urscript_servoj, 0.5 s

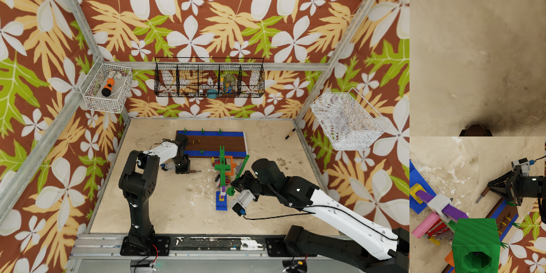R joints 49 58 55 -41 -7 -97, 183 -58 213, 36 61 -70, 35 61 71, 12. L joints -17 113 74 -45 14 -110, 347 152 14, 2 -26 -96, 100 4 1, 12. Camera -109 64 874, 63 0 -78, 0 -100 1
servoj([0.8616, 1.0177, 0.9666, -0.7175, -0.1206, -1.7017]) # right
rq_move(223) # right
servoj([-0.3040, 1.9646, 1.2963, -0.7905, 0.2448, -1.9249]) # left
rq_move(222) # left

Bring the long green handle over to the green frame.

rq_move(255) # right
servoj([-0.3043, 1.9631, 1.2931, -0.7807, 0.2467, -1.9270]) # left
rq_move(168) # left
